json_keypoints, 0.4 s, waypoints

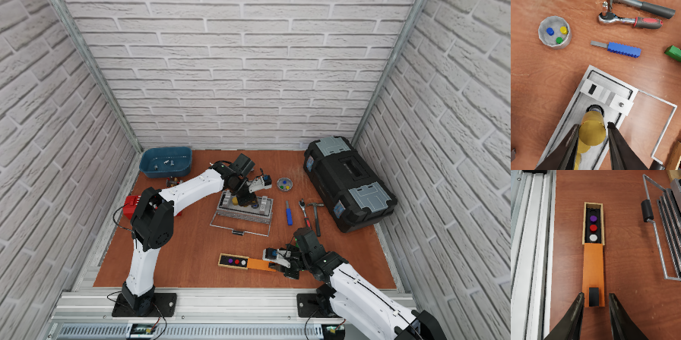R 126 -129 59, 17 69 -70, 99 -14 10, 31. L 361 -54 109, 14 -43 -89, -97 -26 -3, 30. Camera -123 -59 886, 64 0 -77, 0 -100 1
{"right": {"points": [105.7, -212.0, 143.3, 100.9, -125.8, 56.1, 151.4, -132.9, 61.4]}, "left": {"points": [344.2, -2.5, 216.3, 337.4, -60.5, 108.6, 385.6, -47.6, 110.2]}}

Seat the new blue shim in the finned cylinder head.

{"right": {"points": [105.7, -212.0, 143.3, 100.8, -125.8, 56.1, 151.5, -132.9, 61.4]}, "left": {"points": [346.8, -3.7, 206.6, 343.2, -59.2, 98.5, 380.5, -49.2, 99.0]}}
